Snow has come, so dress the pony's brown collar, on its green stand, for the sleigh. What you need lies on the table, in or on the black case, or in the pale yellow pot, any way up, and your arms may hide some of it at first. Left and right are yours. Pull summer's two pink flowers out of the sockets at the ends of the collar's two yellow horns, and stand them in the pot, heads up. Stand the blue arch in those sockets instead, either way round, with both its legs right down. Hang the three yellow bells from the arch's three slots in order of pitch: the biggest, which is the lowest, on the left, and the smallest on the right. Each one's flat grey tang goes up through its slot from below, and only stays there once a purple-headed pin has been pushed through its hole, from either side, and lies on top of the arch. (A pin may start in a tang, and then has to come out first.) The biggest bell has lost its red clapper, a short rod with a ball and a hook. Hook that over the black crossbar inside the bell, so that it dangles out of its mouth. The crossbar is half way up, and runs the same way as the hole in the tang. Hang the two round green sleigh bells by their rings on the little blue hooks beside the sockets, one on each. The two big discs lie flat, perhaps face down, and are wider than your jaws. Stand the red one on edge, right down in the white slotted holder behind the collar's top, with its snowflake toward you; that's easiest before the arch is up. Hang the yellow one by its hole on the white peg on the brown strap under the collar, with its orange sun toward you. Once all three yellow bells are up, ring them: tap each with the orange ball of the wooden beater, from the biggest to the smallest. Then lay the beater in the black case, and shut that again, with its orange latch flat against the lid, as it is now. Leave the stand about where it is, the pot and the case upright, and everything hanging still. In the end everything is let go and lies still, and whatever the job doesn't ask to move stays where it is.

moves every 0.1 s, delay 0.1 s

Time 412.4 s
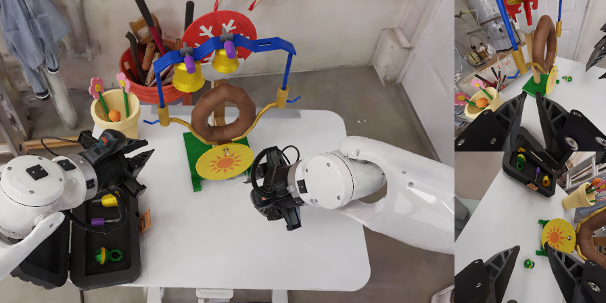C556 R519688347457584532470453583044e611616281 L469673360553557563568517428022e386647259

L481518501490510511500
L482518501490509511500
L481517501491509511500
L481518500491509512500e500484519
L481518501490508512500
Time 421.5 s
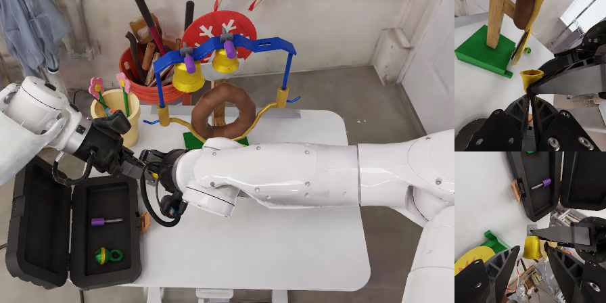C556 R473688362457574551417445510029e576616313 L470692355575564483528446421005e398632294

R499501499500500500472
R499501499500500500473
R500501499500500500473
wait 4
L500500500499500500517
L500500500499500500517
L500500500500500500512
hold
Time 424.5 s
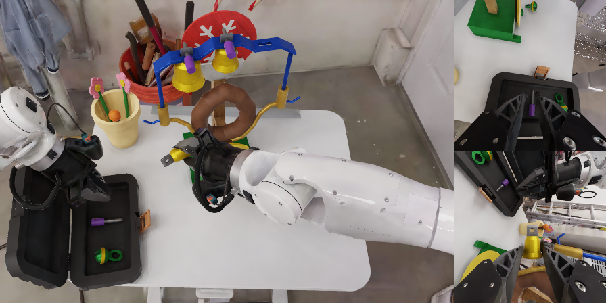C556 R485674364430545555466411531029e601626294 L445701348544589494524481405020e387624282

R512486500497506517490 L492506495505503506500
R512487500497505517490 L492505495504503505500
R512488501497505517490 L493505495504503504500
R513489502497506517490 L494505496504503504500
R513488501497506517490 L494505496503503504500
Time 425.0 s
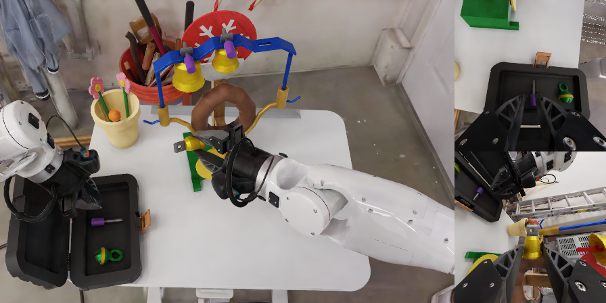C556 R491666365424525560500408538029e607630284 L441704346535594499521491403020e385623279

R512489501497506516490 L495505496503503504500
R512489502497505516490 L495504497503502503500
R512489502497505517490 L496503497502502503500
R514490503498506517490e502510489 L496503497502502503500
R513491502498506516490e501511490 L497503498502501502500
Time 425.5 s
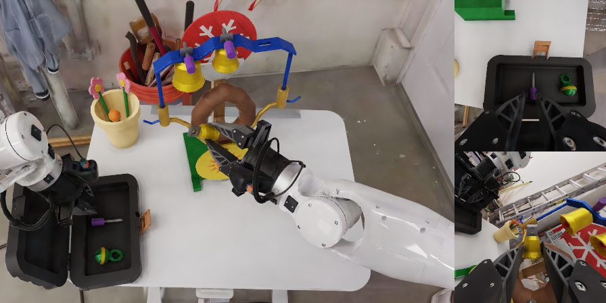C556 R498659366426505567532415542029e609633279 L438706344529596502517497402020e384623276

R513491503497506516490 L497502498502501502500
R513490504497506517490 L498502498
R513491504497506517490 L499502498501501501500
R512492504498505516490 L499502499
R512491504498505516490 L500501498
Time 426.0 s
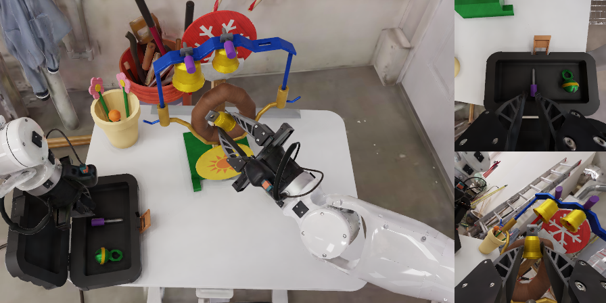C556 R505653369435487575561432541029e609637276 L437707344527596504516500401020e383623275

R513491504498506516490
R512491504498506516490
R511492504497505517490
R512492505498505517490
R512492505498506517490
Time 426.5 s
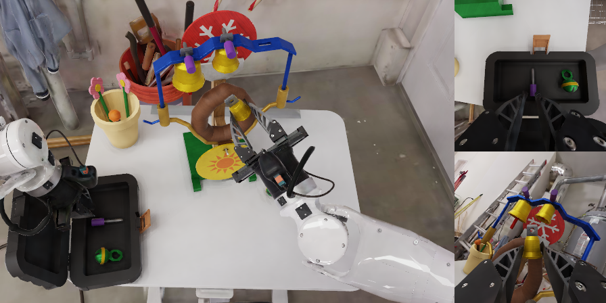C556 R512648372450472582582456536029e608641276 L437707344527596504516500401020e383623275

R512492505498506517490e493516498
R512491504498505517490e493516497
R514492505498506517490
R513491507498506517490
R512490508497506517490
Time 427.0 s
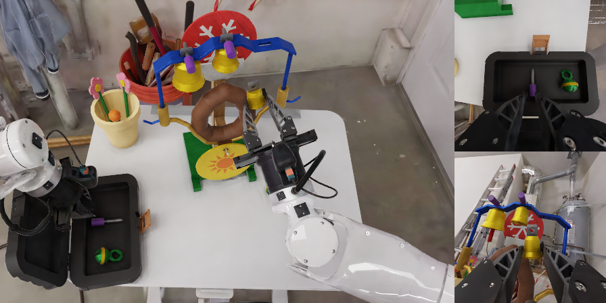C556 R519643375469463588595486527029e604647276 L437707344527596504516500401020e383623275

R509489511498505513490
R503490512500503509490
R502493509500502505490
R500495508
R498496508
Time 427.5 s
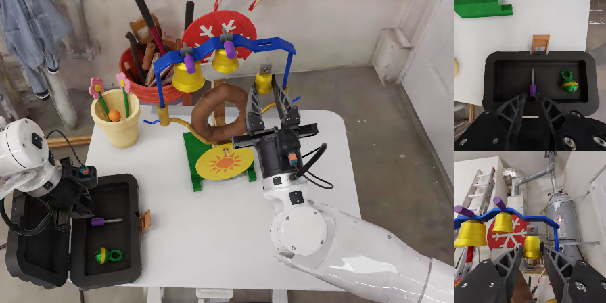C556 R522639380480462590598500522029e601651279 L437707344527596504516500401020e383623275

R497496508
R498497507
R498496507
R498497507
R498497507
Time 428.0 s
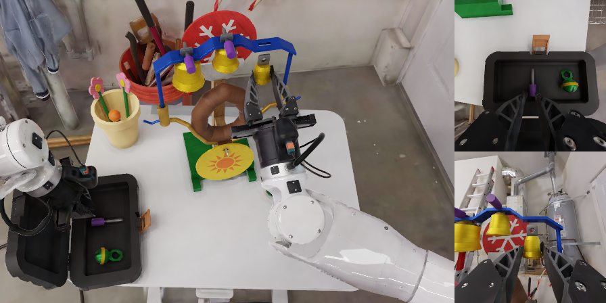C556 R521637384480462590598500522029e599651281 L437707344527596504516500401020e383623275

R498498504
R499498501
hold
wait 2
R499499501498500500490 L502510500
R500499503496500499490 L504520499
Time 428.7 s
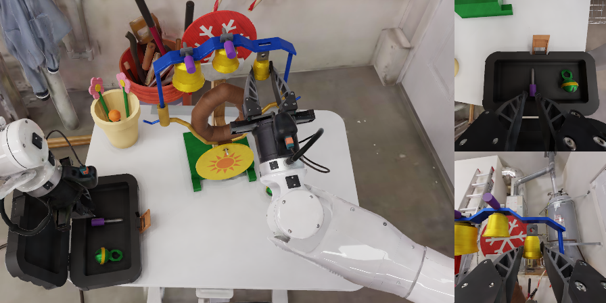C556 R521637386480463591598501522029e599651282 L437709344527596505516500401020e383623275

R500497502 L506525498
R501499500 L505524499
R500497500 L503514499
R500494500 L501504499
R500490500 L501499502500500500479
